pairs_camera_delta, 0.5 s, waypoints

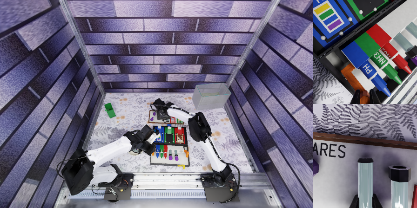R 53 109 1040, -2 30 95, 100 -4 3, 16. L -21 292 805, 44 51 73, 72 28 -63, 14. Camera 886, 0 -65 -76

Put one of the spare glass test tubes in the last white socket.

R: position x=+12 y=-11 z=-44 rotation rx=-0.7 ry=+0.1 rz=-0.4 grip=-16 | L: position x=+1 y=+0 z=+0 rotation rx=+0.0 ry=+0.1 rz=-0.1 grip=-14
